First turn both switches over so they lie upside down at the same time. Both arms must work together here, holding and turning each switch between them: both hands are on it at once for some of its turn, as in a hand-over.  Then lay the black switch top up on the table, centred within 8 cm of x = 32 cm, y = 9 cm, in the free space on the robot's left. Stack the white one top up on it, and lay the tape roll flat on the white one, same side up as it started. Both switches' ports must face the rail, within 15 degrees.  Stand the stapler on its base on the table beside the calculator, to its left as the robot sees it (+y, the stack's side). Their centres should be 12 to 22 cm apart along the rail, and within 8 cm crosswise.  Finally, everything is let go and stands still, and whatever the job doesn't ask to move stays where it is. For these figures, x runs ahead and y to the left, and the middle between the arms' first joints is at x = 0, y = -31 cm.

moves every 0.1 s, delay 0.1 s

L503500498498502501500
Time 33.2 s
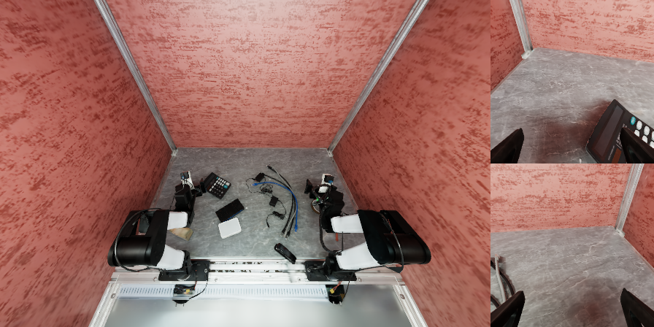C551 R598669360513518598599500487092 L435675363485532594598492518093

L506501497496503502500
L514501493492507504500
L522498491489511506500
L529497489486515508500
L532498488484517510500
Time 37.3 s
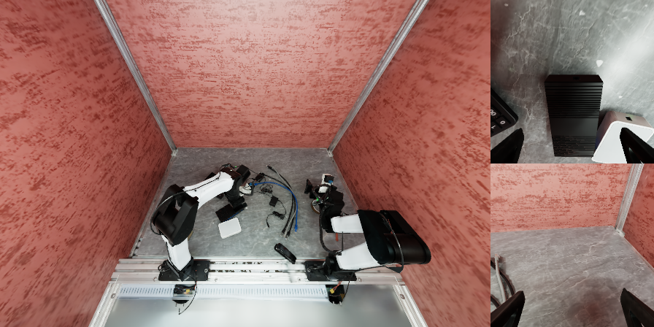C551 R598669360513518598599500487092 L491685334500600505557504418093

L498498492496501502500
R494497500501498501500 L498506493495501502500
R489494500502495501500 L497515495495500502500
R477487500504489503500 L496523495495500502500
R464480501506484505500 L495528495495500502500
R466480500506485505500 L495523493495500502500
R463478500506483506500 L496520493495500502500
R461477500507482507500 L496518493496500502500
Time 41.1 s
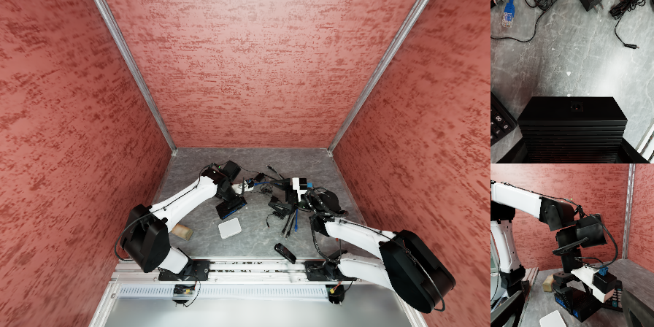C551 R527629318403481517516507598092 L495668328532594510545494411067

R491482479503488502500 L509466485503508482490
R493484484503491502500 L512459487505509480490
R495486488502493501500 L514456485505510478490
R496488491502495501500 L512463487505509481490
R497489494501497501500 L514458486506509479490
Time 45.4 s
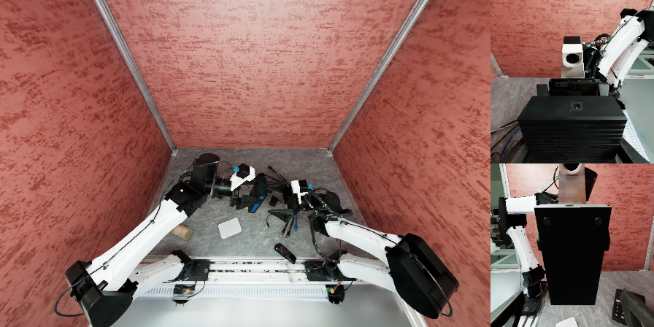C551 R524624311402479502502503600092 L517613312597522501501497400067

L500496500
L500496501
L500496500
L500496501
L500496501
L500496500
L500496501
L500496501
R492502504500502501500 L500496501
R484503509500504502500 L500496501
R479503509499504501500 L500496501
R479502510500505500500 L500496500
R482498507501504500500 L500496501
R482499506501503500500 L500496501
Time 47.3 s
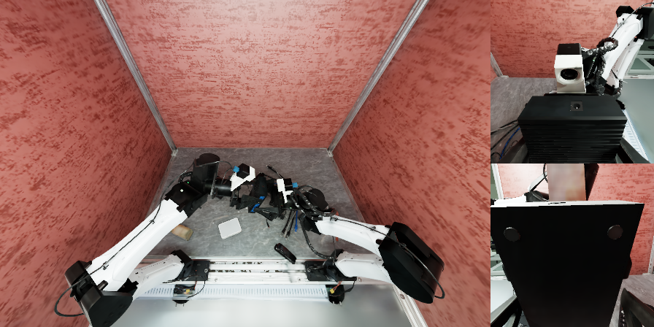C551 R512623312403478504503505600092 L517613312597522501501497400067

R498503503502501499460 L500496500
R498503503501501499479 L500496500
R499503504501502499487 L500496499
R499503504501502499487 L500496499
R499503505501502499487 L500496499
R500503505501502495490 L499496499500501495490
R500504504501502491490 L498495499500501491490
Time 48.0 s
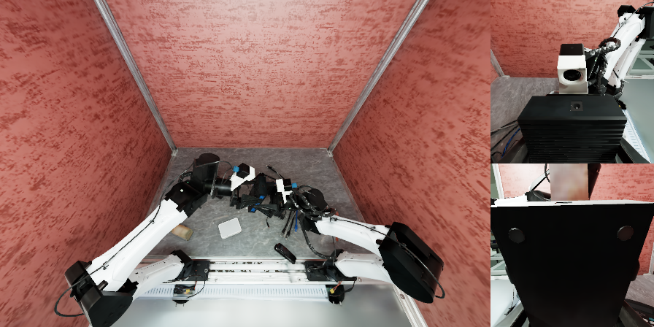C551 R511623311403478503502505600067 L517613312597522502502497400067

R502505504501502483490 L497495499500501483490
R503507504501501478490 L496496499500501478490
R504507504501501474490 L496495500501501474490
R506507505501501473490 L496494501501501473490
R507507504501502476490 L497495500501502476490
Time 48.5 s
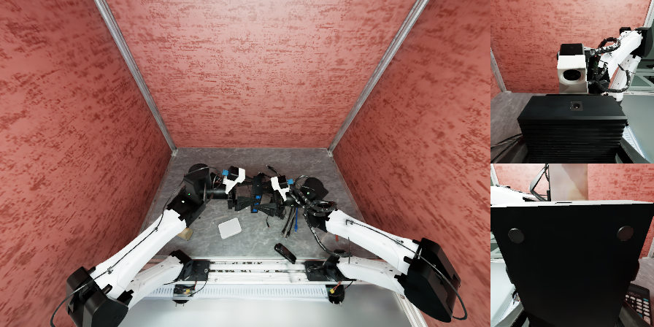C551 R511623311400499502502504600067 L514612312600501503503496400067

R506507503502502480490 L498496499501502480490
R505507502501501487490 L500497499501502487527
R504506502501501492490 L500497498500501492527
R503506502501500496490 L500500499500500496519
R502503501 L500507504497498499500
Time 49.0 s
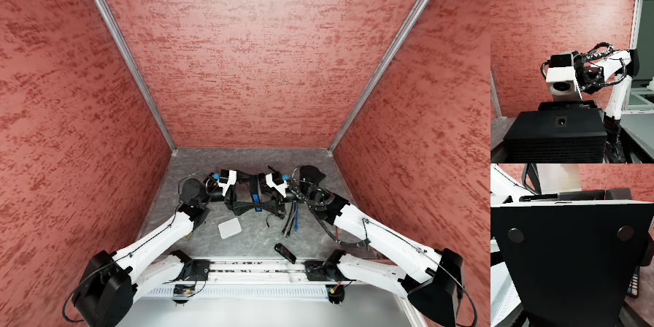C551 R513624312402520505506504600067 L514609310598480498498500400092

R501499501 L501511506496497500500
R501498500 L501512507496497500500
R508497500 L496514507496497501500
R516495500 L492515507496497501500
R518504503501499494490 L478517508496497501500
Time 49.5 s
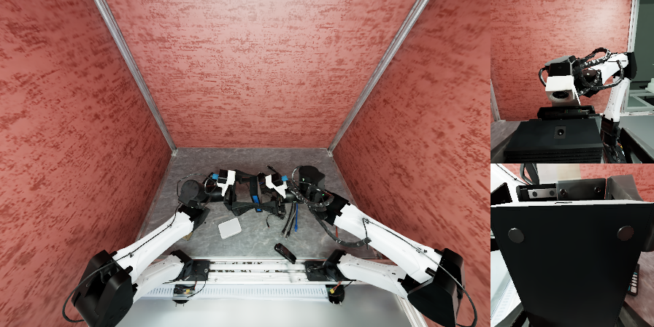C551 R513625312402521504505503600067 L513608310598479497497500400092

R518512507501499489490 L466519508496496501500
R512521510502499484490 L460517515497492501500
R506530511502497480490 L461513520497490500500
R503531507501497483490 L472511521495490500500
R503535507500497481490 L480513519493491500500
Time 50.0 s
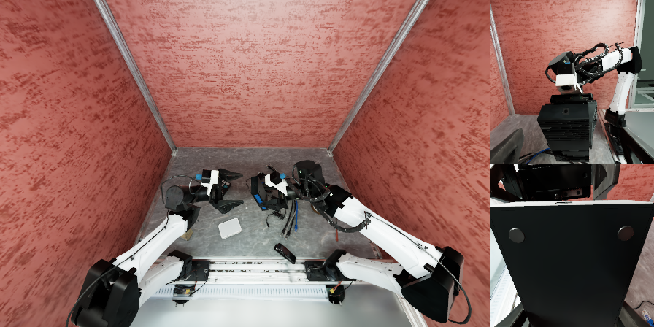C551 R517631316408538506507503600067 L500610314598479505505503400092

R503536507501496479490 L485515519492492500500
R501537511501496477490 L490515517492493500500
R501540510501495475490 L493515515491494500500
R503542508500496474490 L497516513491496500500
R504542508500496474490 L497516513491496499500
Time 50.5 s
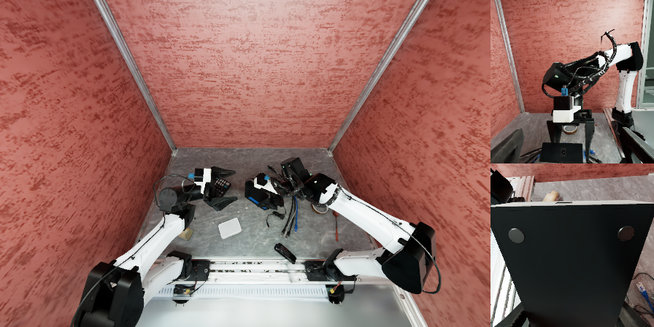C551 R517646322423564504507502600067 L496610316597479508510505401092

R504542509500496474490 L497515513491496499500
R504542510500496474490 L497516514490495499500
R504542510499497474490 L497516514490495500500
R505542510499497474490 L498516515490495500500
R506541510498497473490 L498516515490495500500
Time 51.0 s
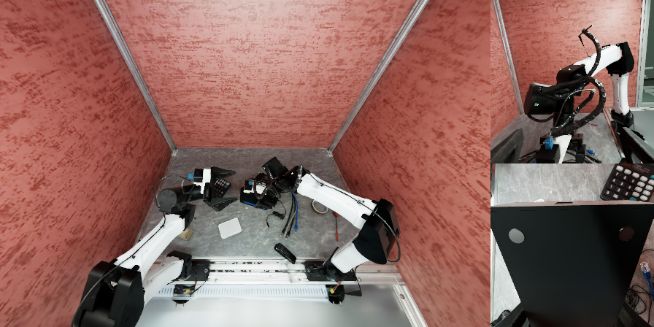C551 R516662327449586503506500600067 L496609316597478508509506401092

R506541510498497473490 L497516515489495500500
R507542509498498473490 L497516515489495500500
R509542507497498473490 L498516515489495500500
R510542505496498475490 L498516515490495500500
R511541504496499477490 L498516514490495500500
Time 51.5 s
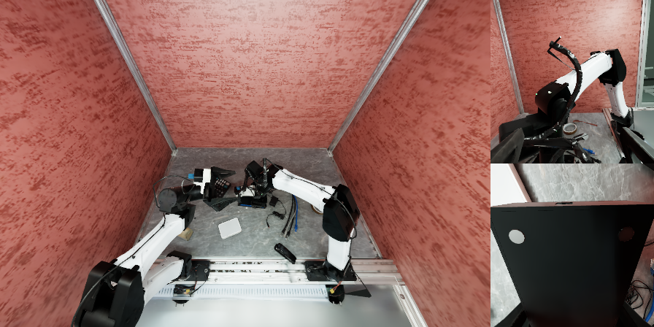C551 R515678334480598503503498600067 L496609316597479508509506401092

R512529498496499484490 L498516514490495500500
R511526495496500488490 L498516514490495500500
R509523494496500492490 L498515514490495499500
R507525494496500493490 L498515514490495499500
R506521494495500495490 L497515514490495499500
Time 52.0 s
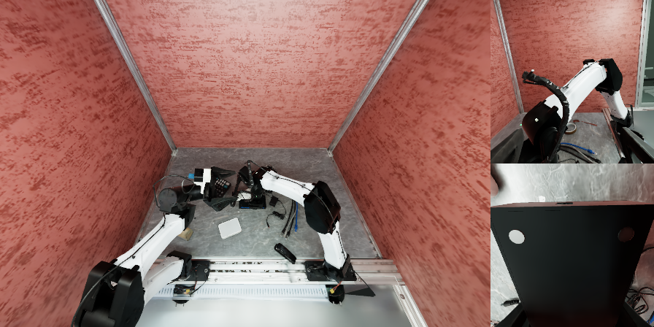C551 R517689336497600503502497600067 L496610316597479508509505401092

R505520493495500496490 L497515514491495499500
R505518492495500498490 L498515514491495500500
R505519491495500498490 L498516514490495500500
R506520490495500498490 L498516515490495500500
R507522489494500497490 L498516514490495500500
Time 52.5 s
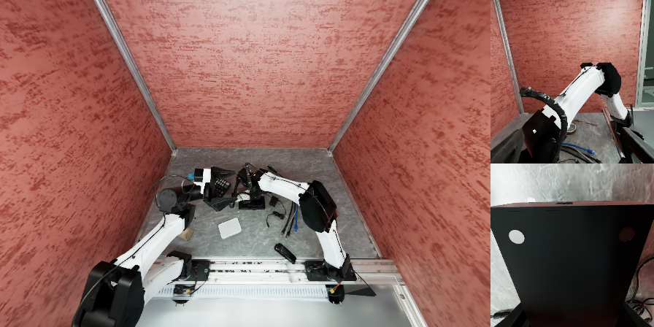C551 R516693337497600504502496600067 L496609316597479508509505401092

R508520488494500497490 L498515514490495500500
R507520488494500497490 L498516514490495500500
R508519488494500497490 L497515514491495499500
R507518488494500497490 L497515514491495499500
R508516488494500497490 L498515514491495499500
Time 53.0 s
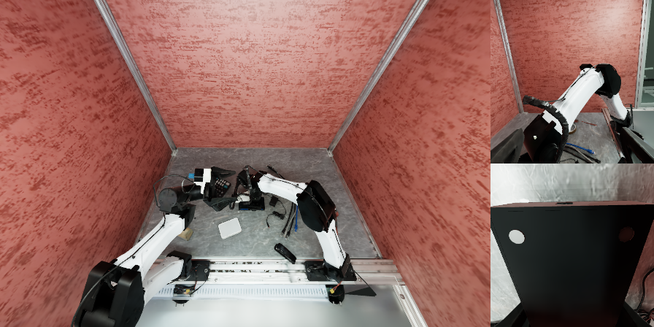C551 R516696338497600504502496600067 L496610316597479508509505401092

R508514487493500497490 L498516515490495500500
R509513487493500497490 L498516515490495500500
R509512487493500497490 L498516515490495500500
R509512487494500496490 L498516515490495500500
R509512487494500496490 L498516515490495500500
R509512487493500496490 L498516515490495500500
R509512487493500497490 L498516515490495500500
R509512487493500497490 L498516515490495500500
R509511487493500497490 L498514514491495499500
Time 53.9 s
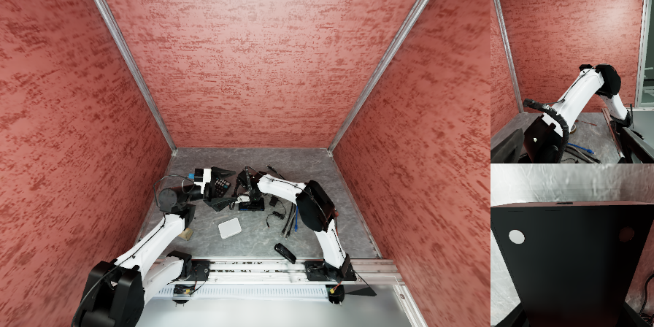C551 R516697338497600504502496600067 L496610316597479508509504400092

R509511488494500497490 L498510512493496499500
R509511488494500497490 L498505508496497499500
R509511488494500497490 L498501506498497499500
R509511487493500497490 L499500504498498499500
R509511487493500497490 L499500504
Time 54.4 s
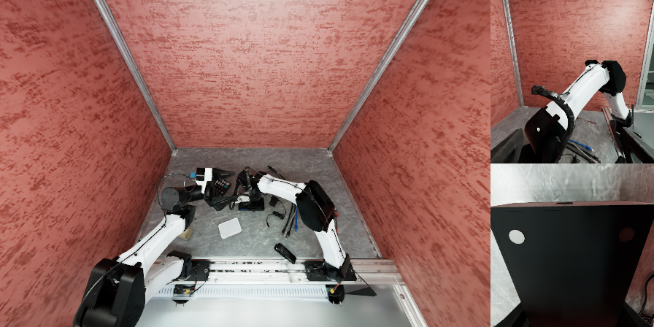C551 R516697338497600504502496600067 L495613318597480512511498401092

R509509489494500497490 L499500503
R508508490494500497490 L499500503
R508508489494500497490 L499500503
R508508490495500497490 L499500503
R507508490495500497490 L499500503
R507508490495500497490 L499500503
R508508490495500497490 L499500502
